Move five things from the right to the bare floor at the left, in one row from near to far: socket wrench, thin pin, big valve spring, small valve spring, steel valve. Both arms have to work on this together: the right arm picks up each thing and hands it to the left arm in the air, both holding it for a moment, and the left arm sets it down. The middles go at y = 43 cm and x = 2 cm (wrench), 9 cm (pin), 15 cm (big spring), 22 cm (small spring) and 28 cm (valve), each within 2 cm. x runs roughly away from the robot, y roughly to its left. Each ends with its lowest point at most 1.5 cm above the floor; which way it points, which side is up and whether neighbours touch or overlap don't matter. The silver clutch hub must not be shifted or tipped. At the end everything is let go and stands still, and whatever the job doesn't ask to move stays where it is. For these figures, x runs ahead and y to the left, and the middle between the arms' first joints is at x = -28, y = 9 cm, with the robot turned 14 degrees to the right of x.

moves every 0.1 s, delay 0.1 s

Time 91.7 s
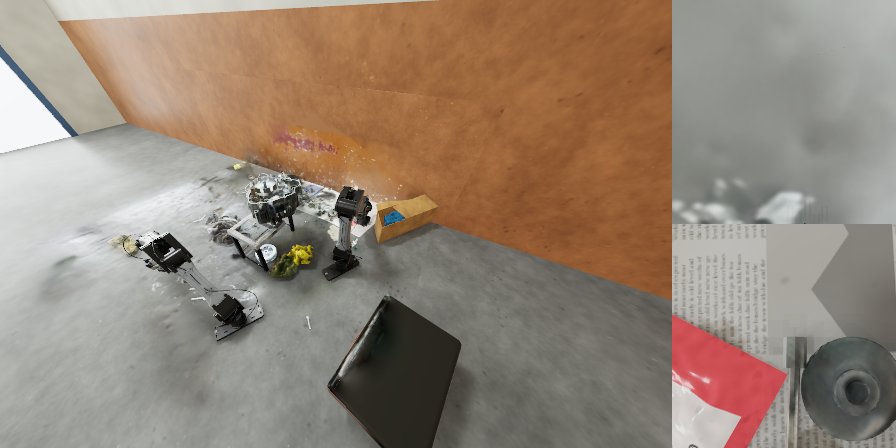C545 R545727480525587542586500449023 L298726388502600498492502600017

R499505498 L500502501500500500523
R498505497 L500501502500500500518
R498505497
R498504497
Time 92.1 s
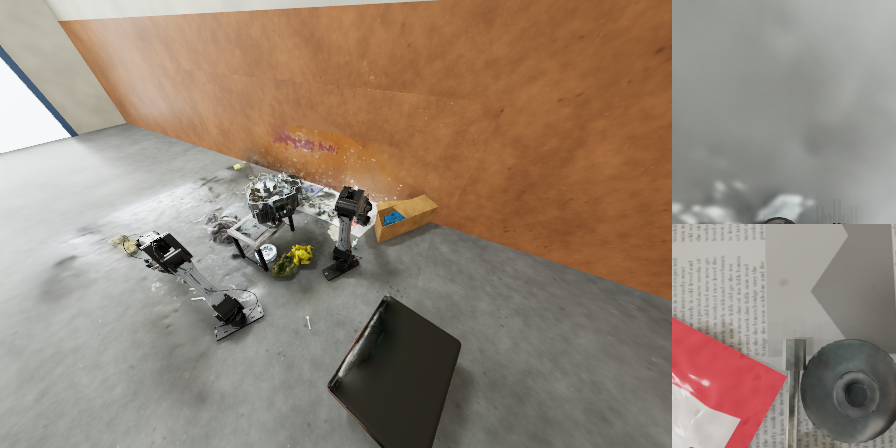C545 R545727481525587542586500449023 L298727388502600498491502600038

R498504497
R498504497
R498504497
R498504497
R498504497
R498504497
R498504497
R498504497
R498504497
R498504497498500500484
R498504497498499500484
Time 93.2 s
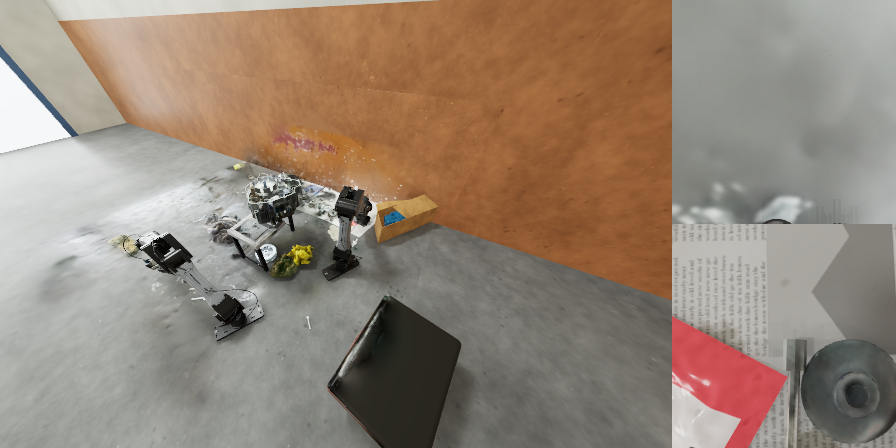C545 R545727481524587542586500449018 L298727389502600498491502600038

R500504497498500500494
R500504496
R500504496
R500504496
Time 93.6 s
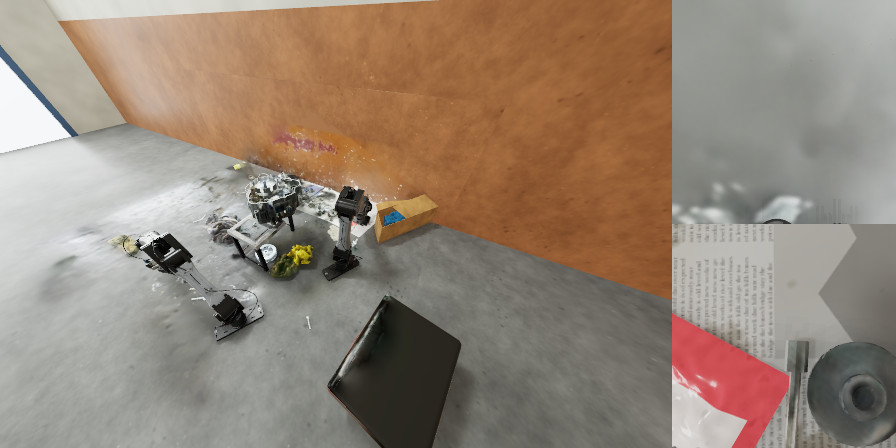C545 R545727481524587543587501450005 L298727389502600498491502600038

R500504496498501500496
R500504496
R500504496
R500504496
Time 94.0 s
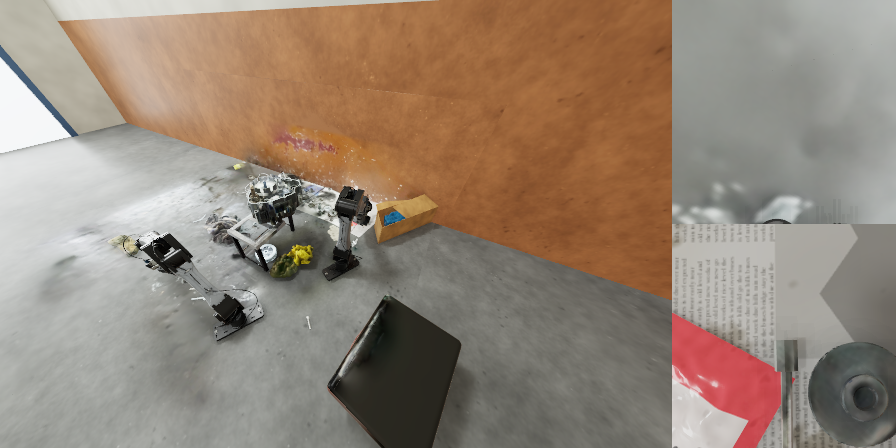C545 R544727481524587543587501450003 L298727389502600498491502600038

R500504496
R500504496
R500504496
R500504496
R500504496
R500504496
R500504496
R500504496
R500504496
R502491499502500498498 L498488501502500502500
R503478503506500496498 L495475503504500505500
R497461502511499498498 L493455505507500510500
R492443501516497499498 L493436507510500514500
R476436495518492505498 L510423510516502515500
R461441488517488511498 L529424511521505515500
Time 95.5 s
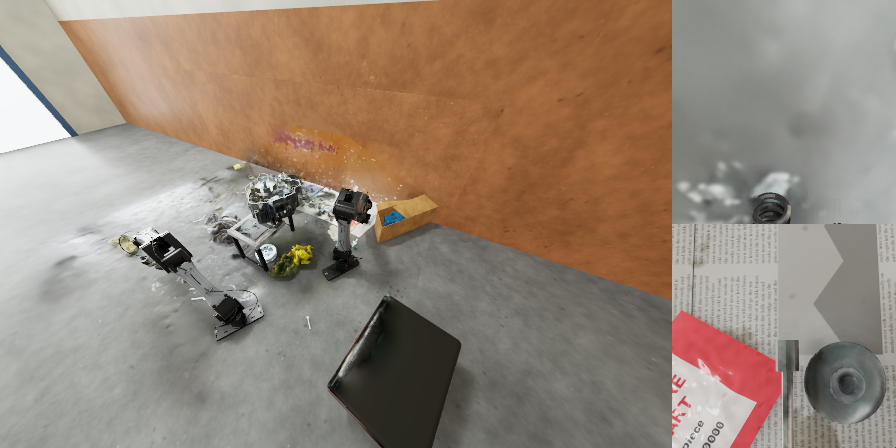C545 R544718480524584549587503451003 L296718390494600503491497600038

R448448481516484516498 L550436510523507510500
R443448480517483517498 L563447513523509507500
R441446480518483517498 L568451514523510505512
R440445480518483517498 L568451514523510505512
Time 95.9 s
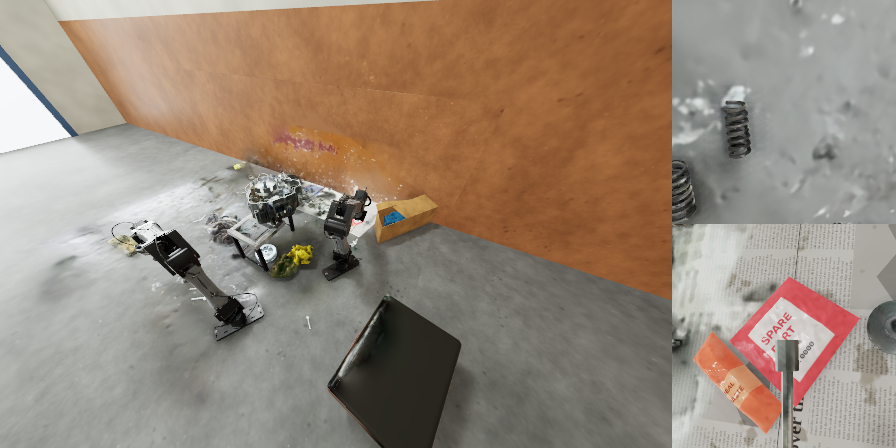C545 R531703473507579561591521463003 L308698392479595525498474597041

R439446477517484517498 L566450512523509506506
R437446476517484517498 L565451510523509507500
R438445474518484517498 L565453508524509506500
R440444473518484517498 L565454507524510506500
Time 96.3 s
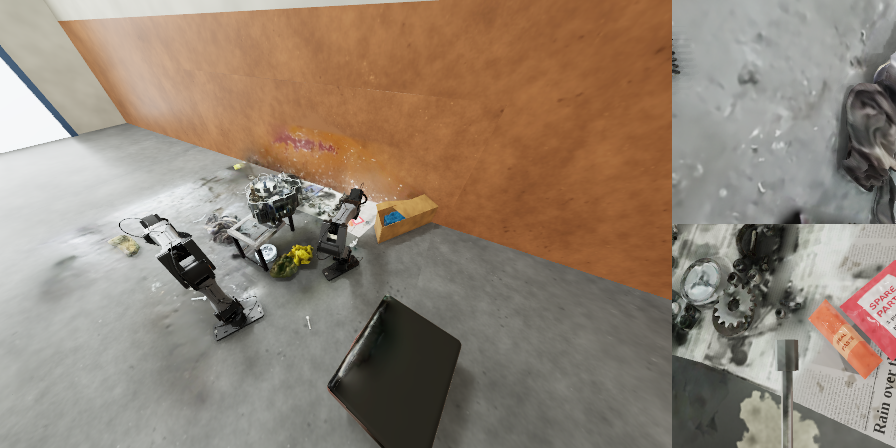C545 R514688464486569571591537481003 L327682395473584547510454588050

R441443471517484518498 L564457506524510506500
R441440470517483518498 L563459506523511506500
R443438469517482519498 L561464504523511505500
R444439466517481520498 L559467502522512504500
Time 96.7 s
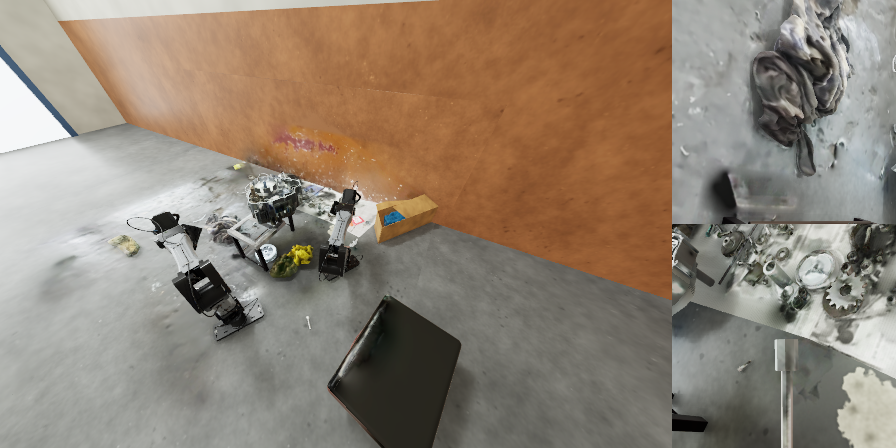C545 R497674456465555576586552502003 L345665397469565570525435572050

R451448465514482519498 L555474500520512502500
R457457466510483517498 L551478499518512502500
R471466476508488513498 L536490499511509500500
R472467475508488512498 L535494498510509499500
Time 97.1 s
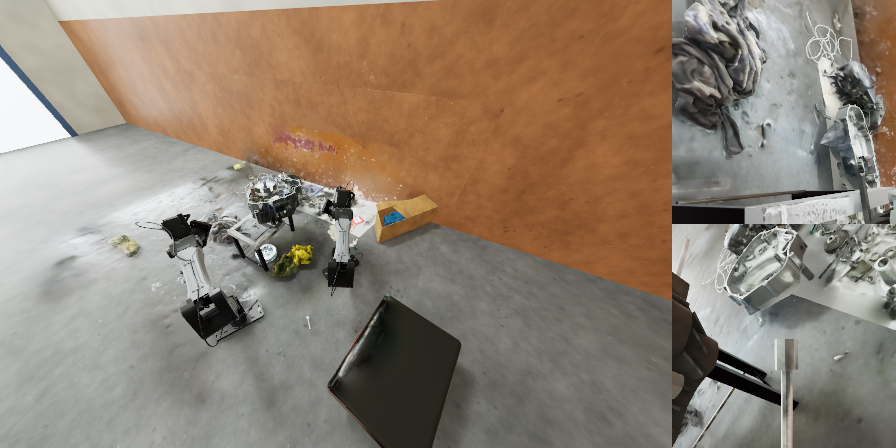C545 R483663447445540573575563522003 L360654398473546585536423553050

R470467471508486512498 L538494499512511500500
R466468464508482514498 L546493496514513501500
R467471463507481514498 L549492495515515501500
R468478460504479514498 L549497495514516500500
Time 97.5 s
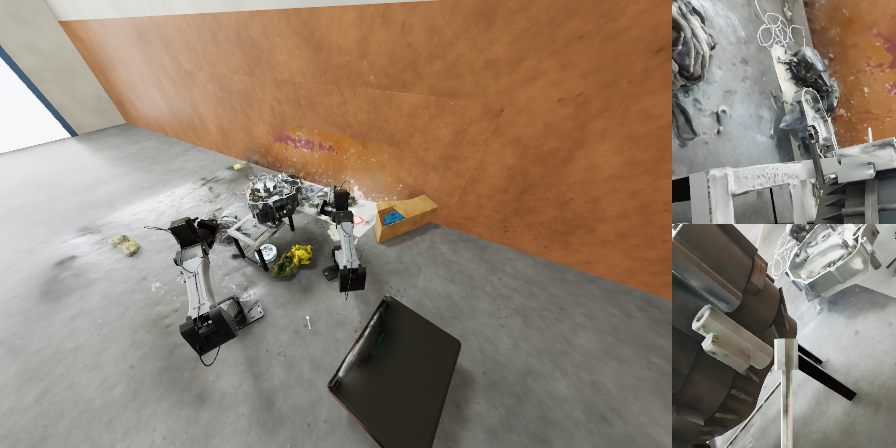C545 R474657440431530566564568537003 L371649398481532593543418537050

R468487459502478514498 L548502495513516499500
R469494458500477513498 L549506494513518499500
R471497458499476513498 L548508493513518499500
R474499459498478512498 L547510492512518500500
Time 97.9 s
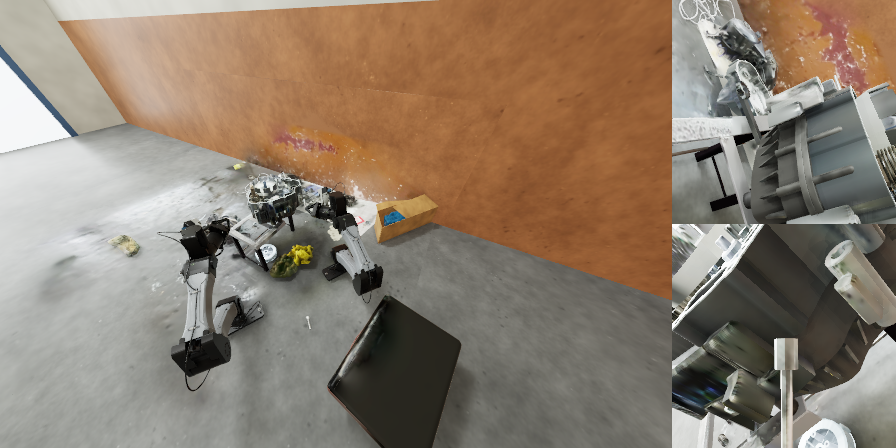C545 R463653429413518546543572554003 L386646397498514599549414513050

R475501459498478512498 L546511492512519500500
R477502459498478512498 L544512490513518501500
R480503462498480511498 L544512488514518501500
R481504462498480511498 L544513486514518501500
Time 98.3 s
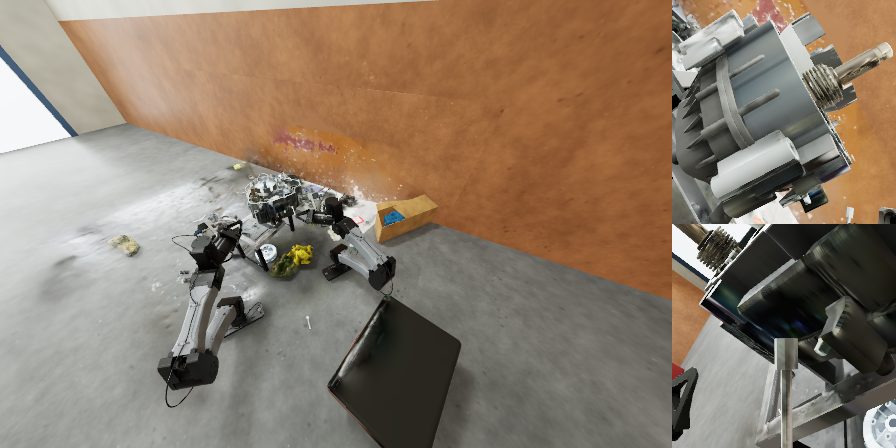C545 R452654416402508519518576563003 L402645395519496598550415487050

R481503461498481512498 L541513485514517501500
R483503461497482512498 L540513486513517501500
R485503464497484511498 L537513487511516501500
R491502477497490508498 L526513491506510502500
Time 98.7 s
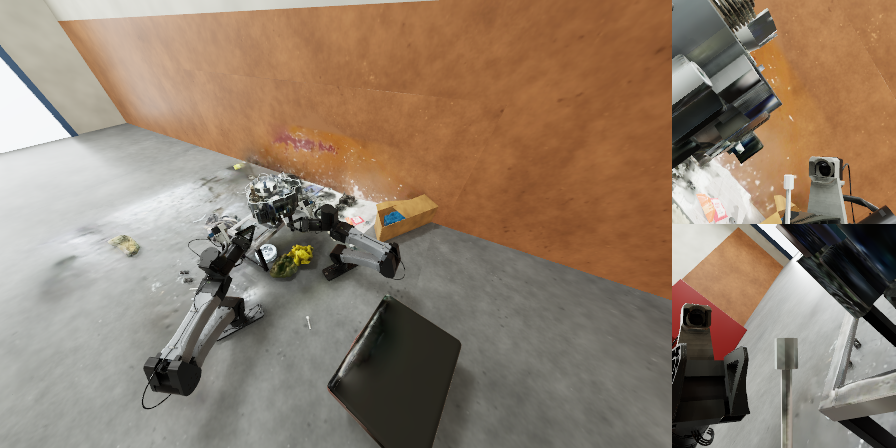C545 R445656404400497497495576565003 L415646391538480591545419463050

R492503481496492504498 L520513501500507503500
R492501482496493504498 L517510508497505504500
R492499481497492504498 L516510512496504505500
R494501484497494503498 L514501508498504504500
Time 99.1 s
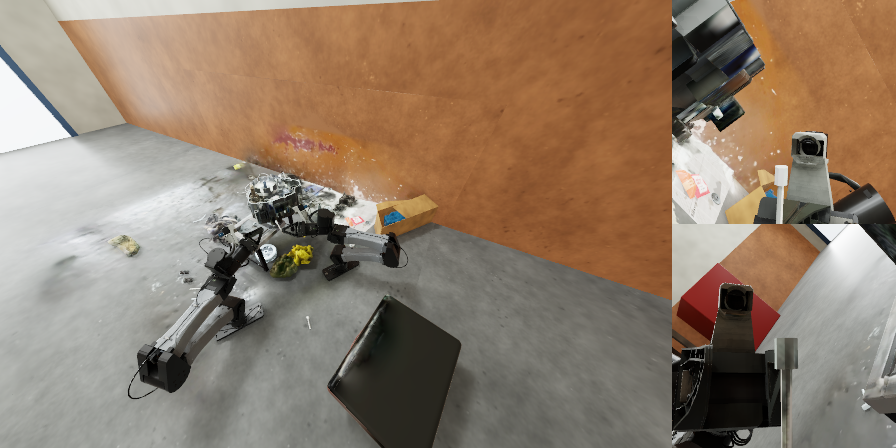C545 R440656396402489483481576562003 L424650392548481586541418459050

R497500490497496502498 L509490501503503503500
R498498492497497501498 L507487500504502502500
R497496493498497500498 L507489500504502502500
R496494492498497500498 L508490501503502502500
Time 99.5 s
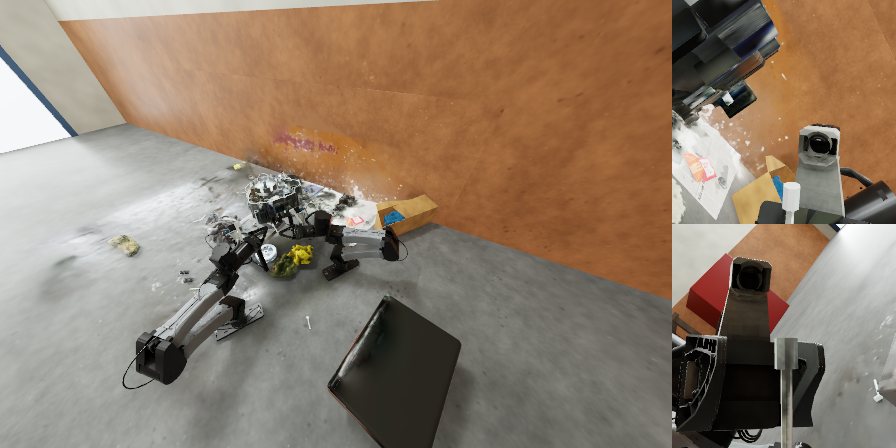C545 R438658393403491479480577560003 L427651395551486585541417462050

R497490492498497501498 L507491502502502502500
R498484492499497503498 L507490502503502502500
R498479492499497504498 L507490501503503502500
R501477494499497506498 L505491499503502502500
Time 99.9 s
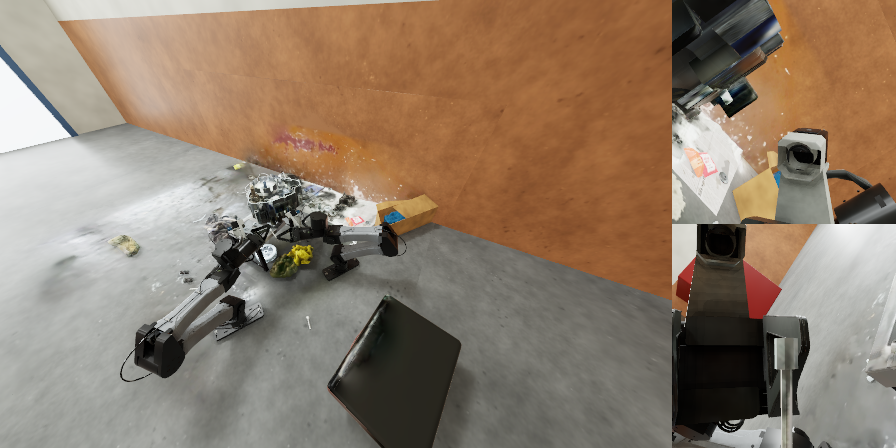C545 R435662391403497477483579558003 L429651397552489585541416464050

R503477495499498506498 L504490496504502502500
R505478495500498506498 L503490494505502501500
R505478496500498506498 L503492494504502502500
R505479496500498506498 L503493494504502502500
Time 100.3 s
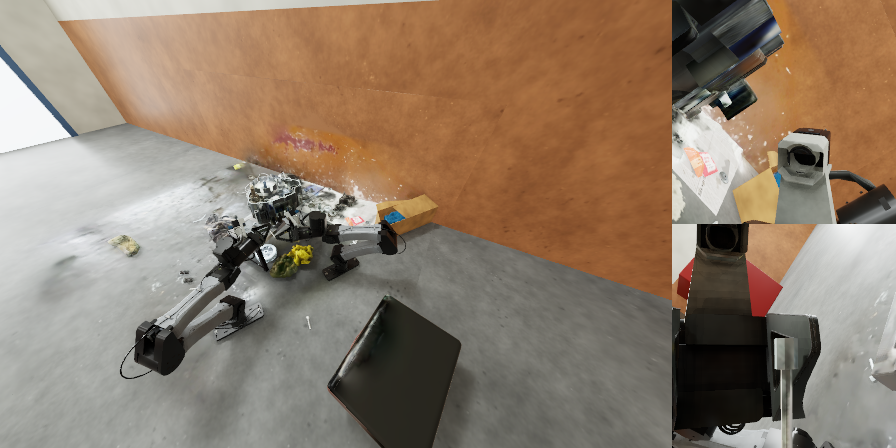C545 R434661391403497476483580558003 L429651398552489585541416464050

R505480495499498506498 L503492494504502502500
R505483496499499505498 L502494495504501501500
R504488497500499504498 L502496497503501501500
R503492498 L501498498
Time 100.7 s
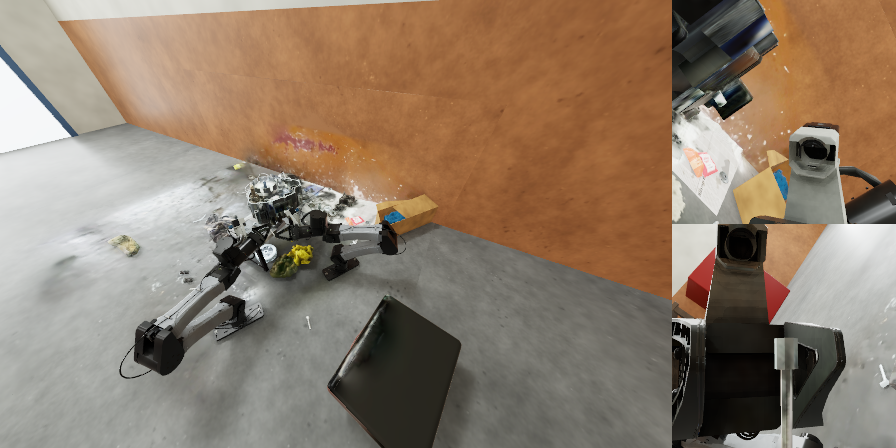C545 R435658390403493475480579558003 L430650397553489584542417463050

R501497499 L501498498
R501498499 L500498498
hold
hold
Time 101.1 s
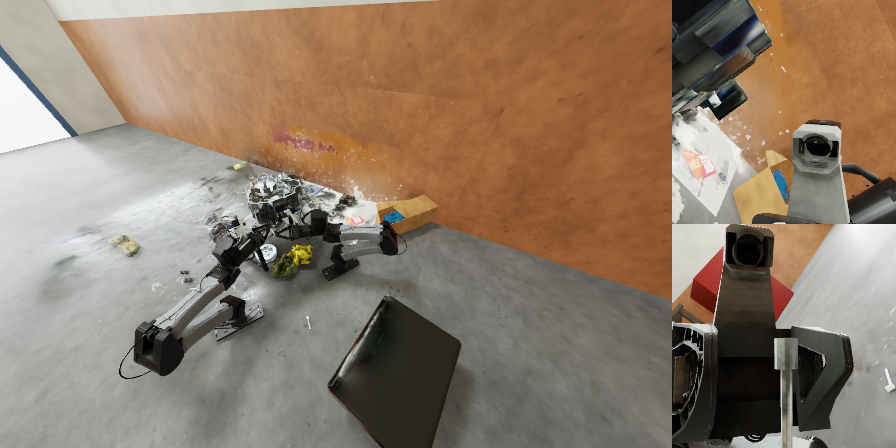C545 R435657390403492475479579558003 L430649397553488584543418462050

hold
hold
hold
L500502501499500500460
L500502501499500500460
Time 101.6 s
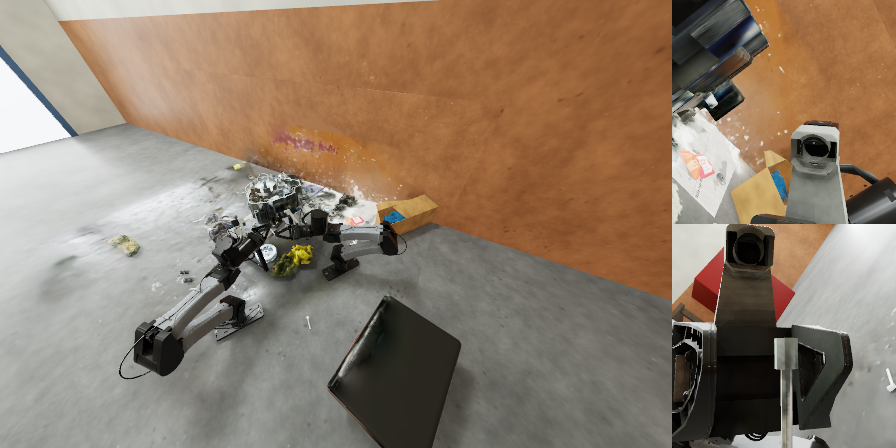C545 R435656390404492475478579558003 L430649397553488584542418461040

L500501501499500500470
L500501500499500500489
R499502501 L500501500499500500493
R499502501 L500501500499500500493
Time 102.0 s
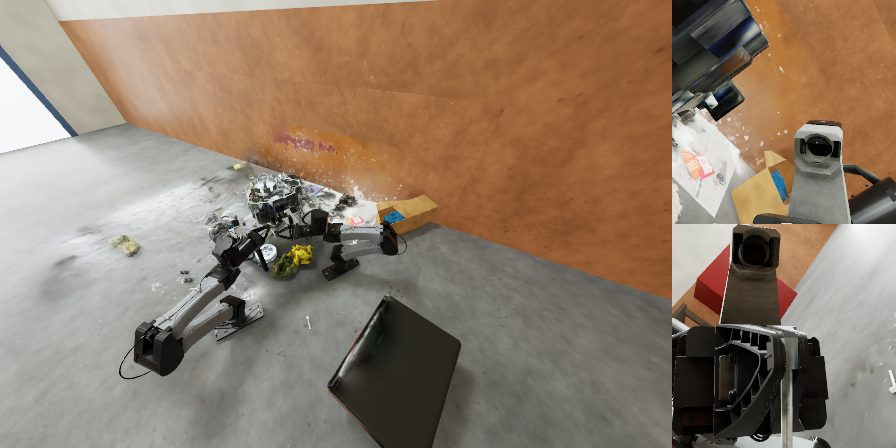C545 R436656390404491475477579558003 L430649397553488584542418461007

R499502501 L500501501499500500493
R499502501
R499502501
R499502501
R499502500
R499502500
R499502500
R499502501
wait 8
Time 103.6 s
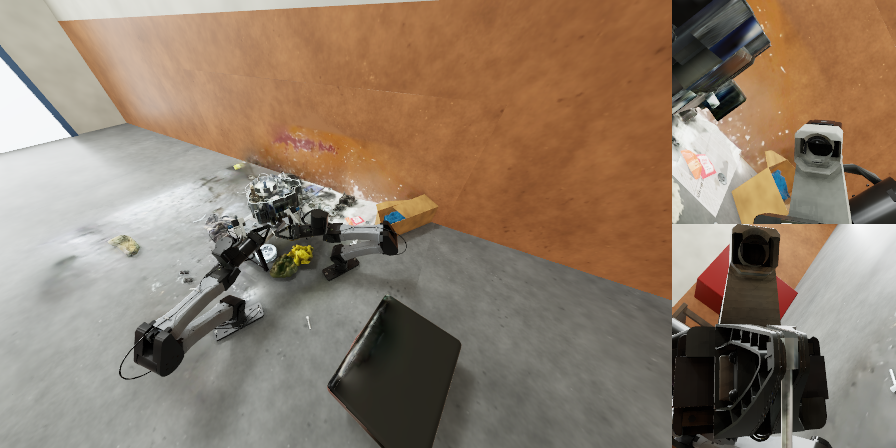C545 R435656389404491474477579557003 L430649397553488584543418461007

hold
R500502500500500500538
R500501500500500500538
R501501500500500500522
R502499500
R503499500 L491503492503497499493
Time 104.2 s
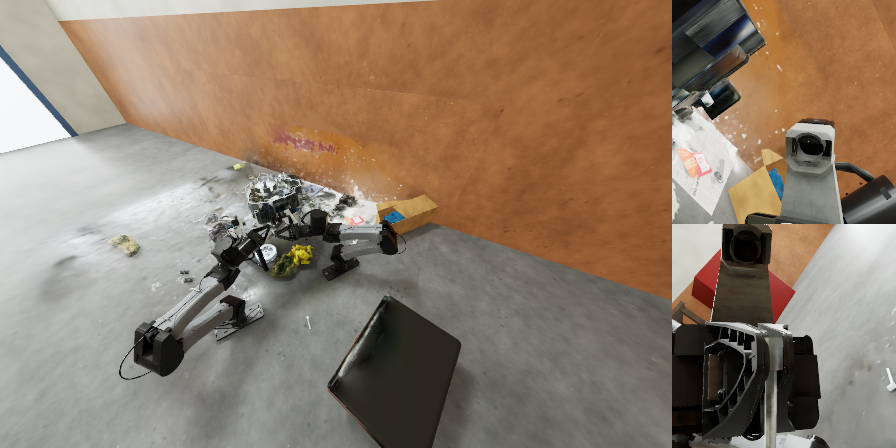C545 R435657390404492474478579558039 L430648396554488583542418461007

R503499500 L483504483506495498493
R503500501499501501500 L471508488500490499493
R502502501 L462515502491485500493
R502503501 L459515513484482501493
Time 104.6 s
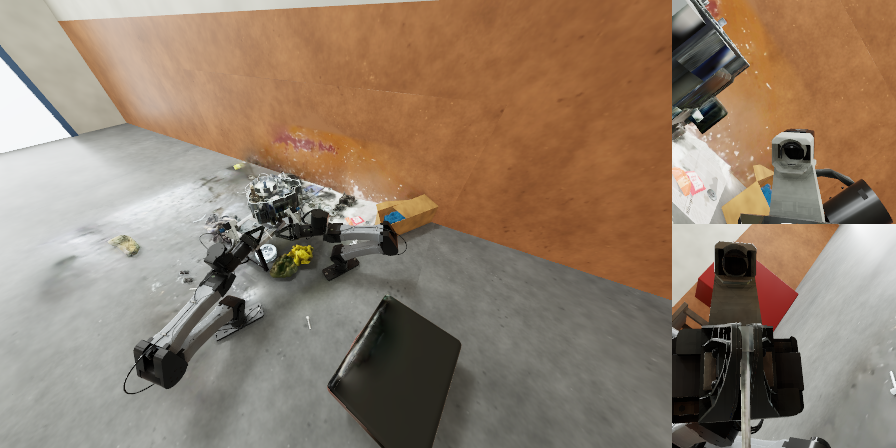C545 R436655389404490474477578558039 L424647392548483586543419460007

R502505501 L459502513486482500493
R502506502499501500500 L459493510488482499493
R502507502 L458498511486482499493
R502507503 L457505511484481498493
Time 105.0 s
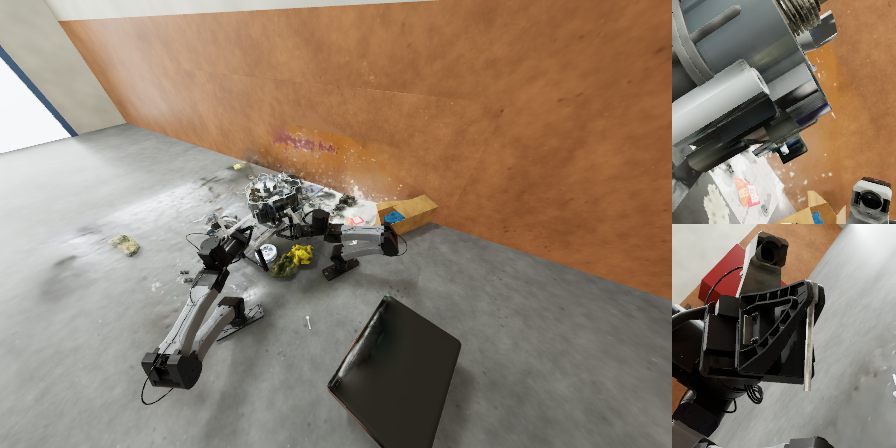C545 R437655389404489474476578558039 L410649395529501596549414485007

R503503503 L457506511485481498493
R503504503499502500500 L456507510486482498493
R503505502 L455509509486482498493
R502507502 L455512508486482498493
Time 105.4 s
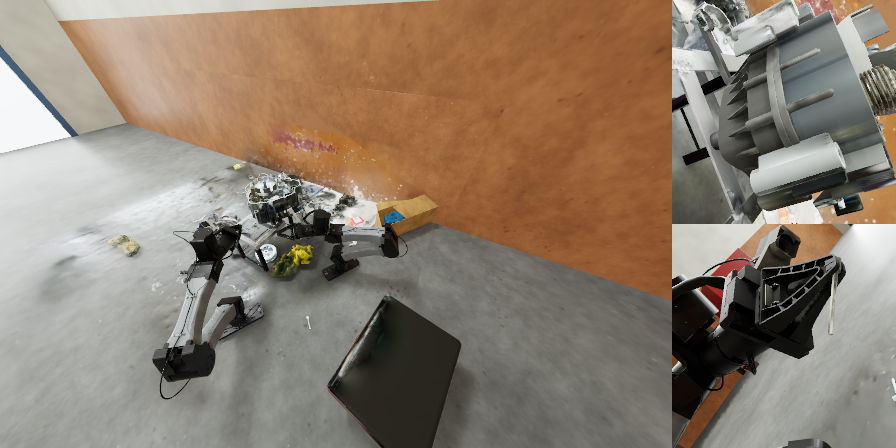C545 R438654390404487475475577559039 L396650398510518598547413511007

R502507503499501499500 L457513507487484499493
R502507503 L456515506487484499493
R502506503499501499500 L456516505487485499493
R502504502 L457517504486486500493
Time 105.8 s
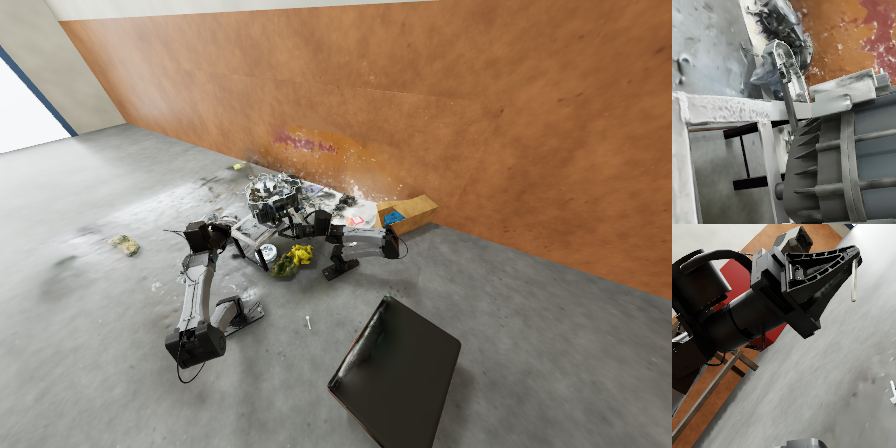C545 R438654390404487476475577559039 L382654400493533594540414533007

R501505503 L457517503486487500493
R501505502 L457517503486488500493
R501504501 L457518502486489500493
R501502501 L458520500485490500493
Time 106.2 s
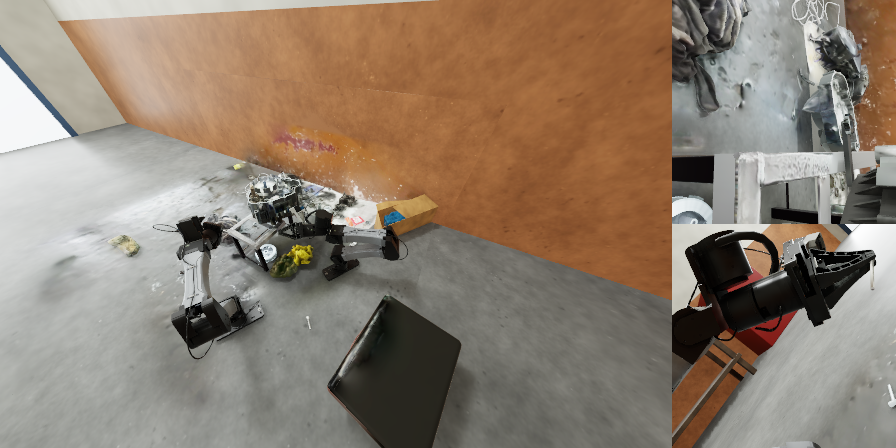C545 R439654391403486478475576560039 L368660402482549586529420552007

R502500501 L458519499484491500493
R502499500 L458521499483492499493
R502497500 L458522499483492499493
R502495500 L458524498483494498493
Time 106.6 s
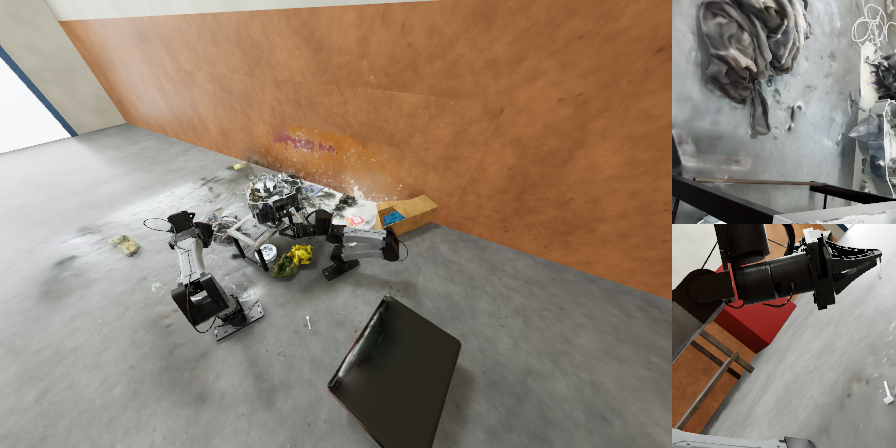C545 R439655392403488478477577560039 L356666403478563574519428567007

R503494500 L457525497483495498493
R503493500 L458525497483495499493
R503490500 L460526496484497499493
R503489500 L460527495484498499493
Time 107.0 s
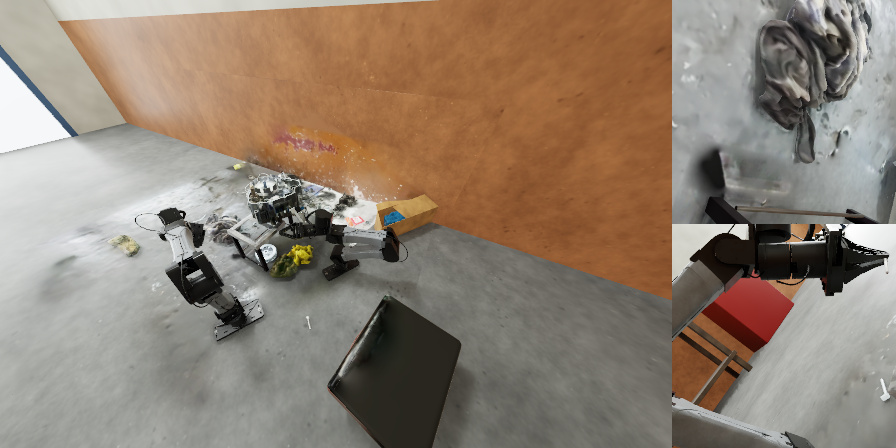C545 R439656392403489478478577560039 L343674403478576561510440579007

R503488499 L461528495484498499493
R504487499 L462530495485499499493
R504487499 L462531494485500500493
R504487500 L462532493486500500493
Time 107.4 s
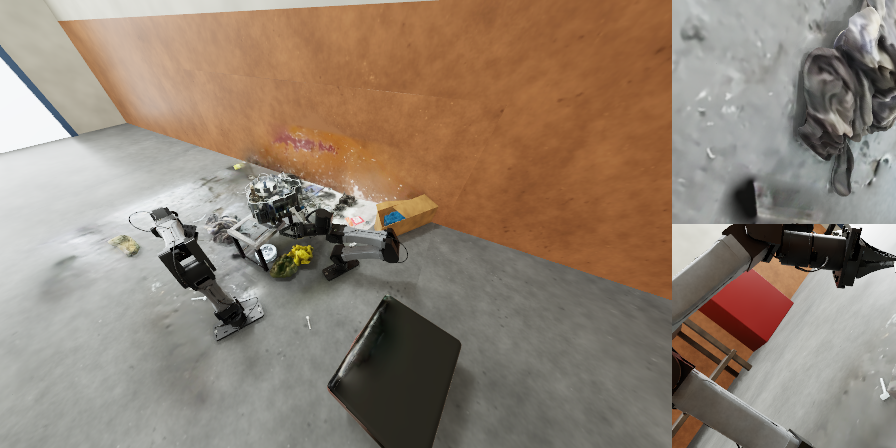C545 R439655393403489478478577560039 L331681403481585549505451587007

R503487500 L462533493486501501493
R503488500 L462533493486501501493
R503488499 L464533492485502501493
R503489499 L464534491485502501493
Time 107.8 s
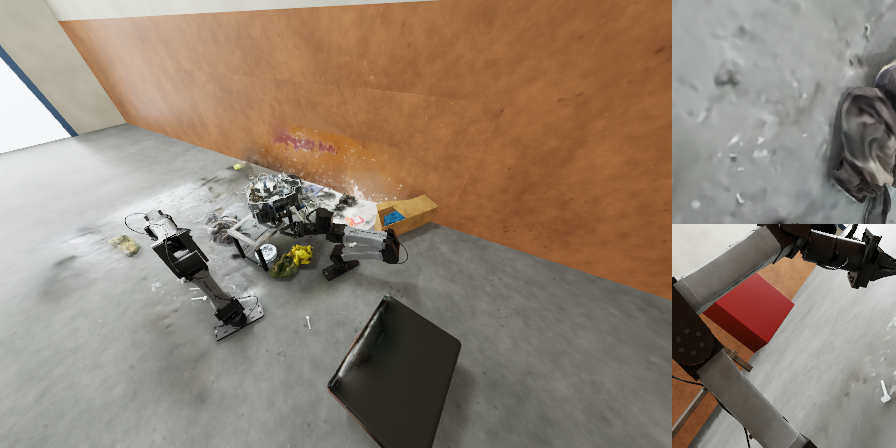C545 R440654393403489478477577560039 L320690404482590540504460592007

R503489499 L463534491485502502493
R503488500 L463534490486502502493
R504488500 L463533490485502503493
R504488499 L463533489485502503493
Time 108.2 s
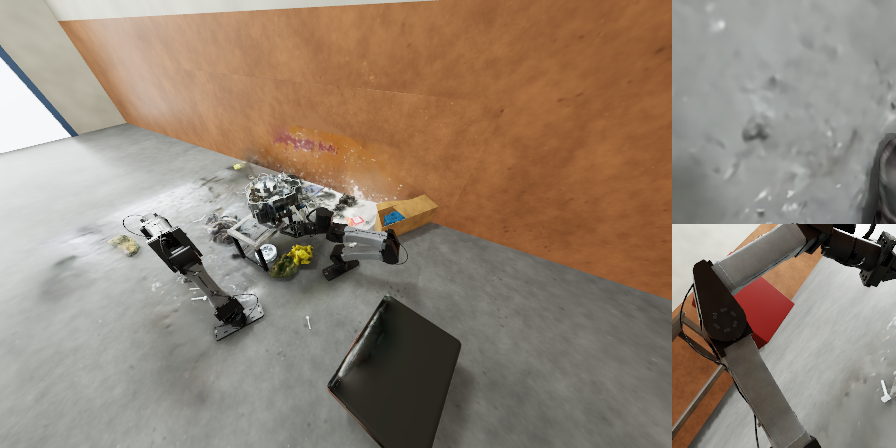C545 R440654393403489478478577560039 L310698404483593531505469595007

R503489499 L462533489484502504493
R503488499 L462534488484501504493
R503488499 L463535487483501504493
R503488499 L466535486483501504493
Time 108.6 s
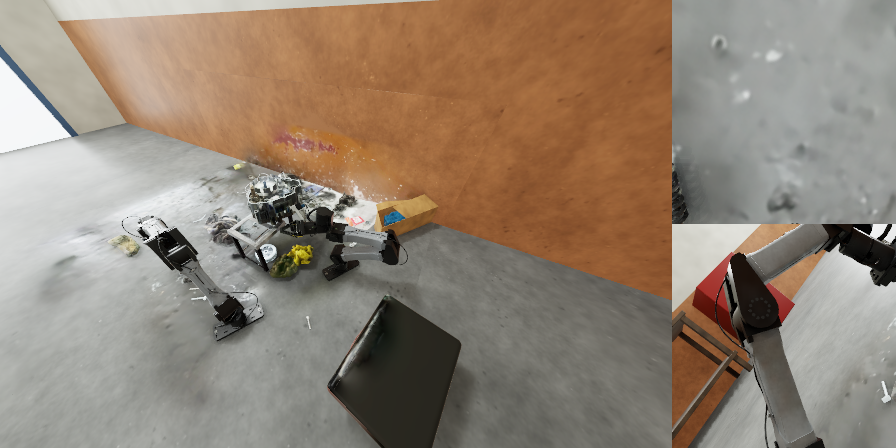C545 R440653393403489478477577560039 L297707404480596520507481598007

R503489500 L475528486486501503493
R503490500 L482527486487501501493
R503490499 L486526487489500500493
R503490499 L488528488489500500493
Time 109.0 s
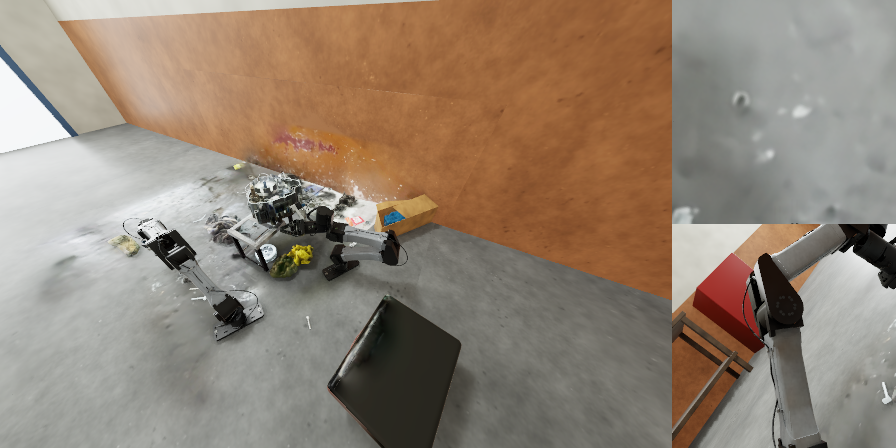C545 R440653394403489478477577560039 L290714404478597511508490599007

R503490499 L491529487490500499493
R502492499 L494522487491501499493
R502496499 L496520488492501499493
R501498500 L497518489493501499493
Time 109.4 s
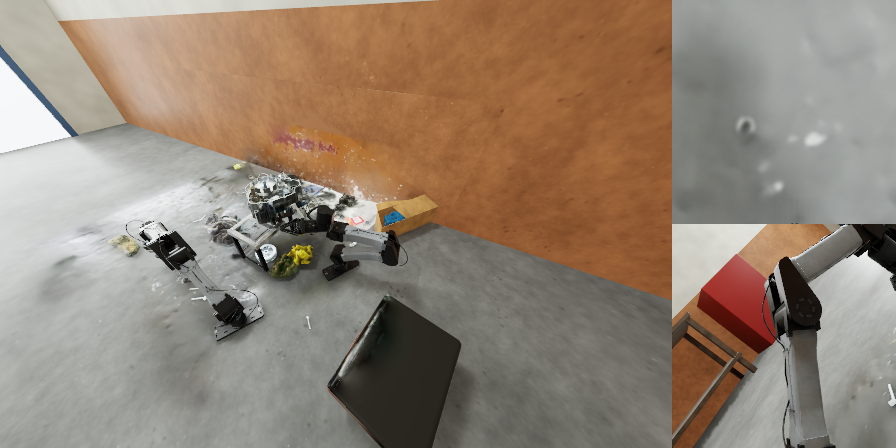C545 R441651394403488477476577559039 L288719403479597507508494600007

L497520489493500498493
L498522489493500498493
L498522489493500498493
R500499500 L499522488493500498493
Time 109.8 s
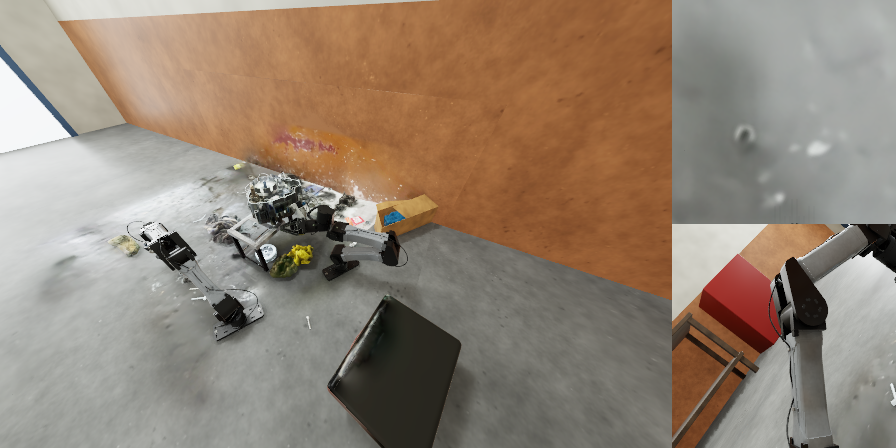C545 R441650393404487477476577559039 L287721403479598506508496600007

L499519488493500498493
L499516488494500499493
L498513489494500499493
L499513489494500499493
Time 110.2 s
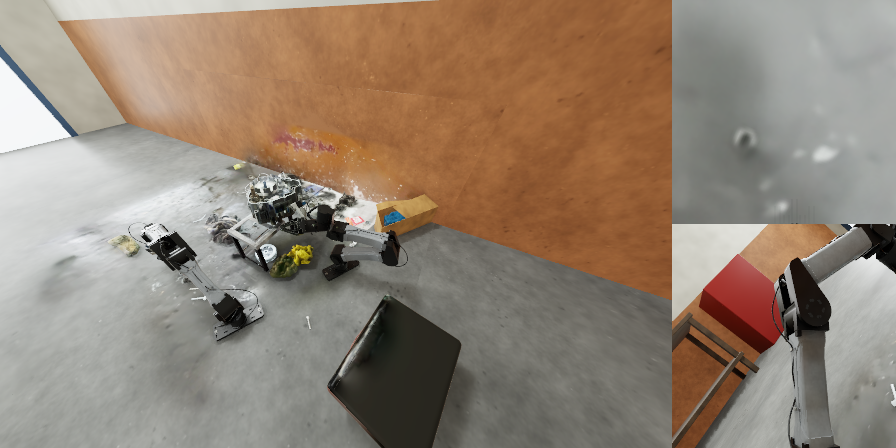C545 R441650393404487477476577559039 L287723403480598505508496600007

L498513489494500499493
L499513489494500499493
L499511490495500499493
L499506493497500500493
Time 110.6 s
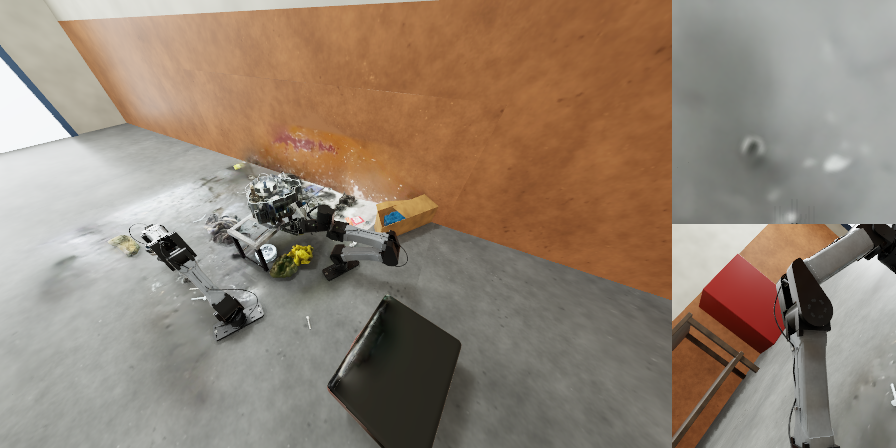C545 R441650393404487477476577559039 L287725402481598503508499600007

L500503496
L502502498
L503502499
L503502499
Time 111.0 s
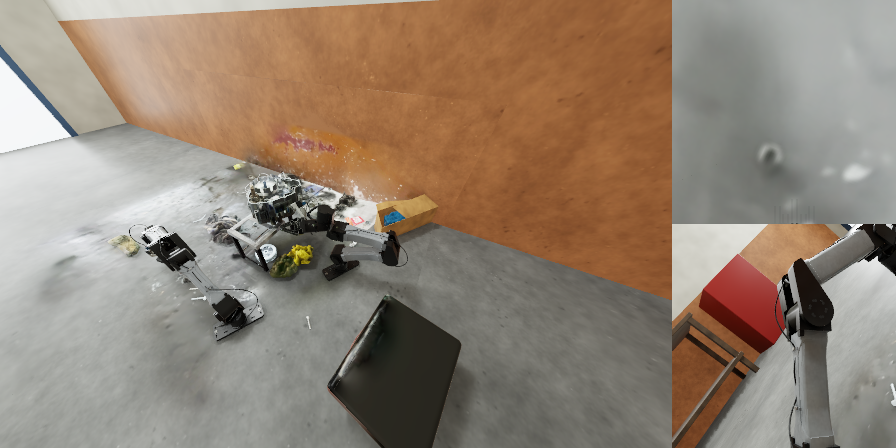C545 R441650393404487477476577559039 L286725401480598501508501600007

L503502499
L503502499
hold
hold
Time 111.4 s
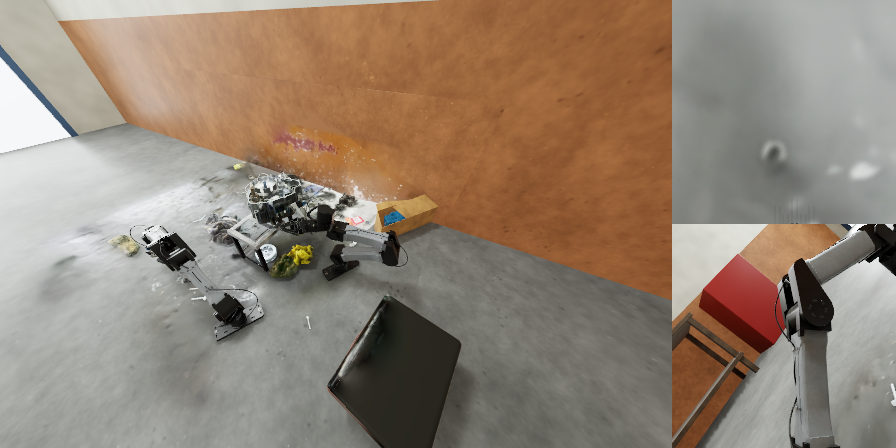C545 R441650393404487477476577559039 L287726400481598500508502600007

hold
L500498501
L500498501
L500498501
L499497502
